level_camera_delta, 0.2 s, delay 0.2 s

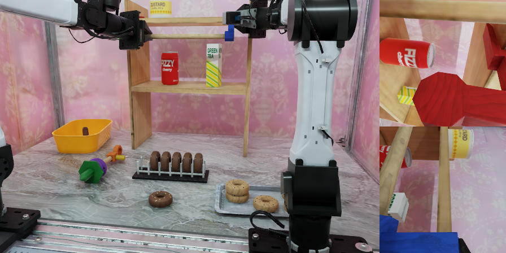R 130 -65 981, -68 -2 73, -1 -100 -4, 29. L -123 -20 994, 51 16 84, 4 -99 16, 13. Camera 358, 0 25 97, 100 0 0

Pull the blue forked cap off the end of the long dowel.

R513500490496500501489 L497499492500500500488
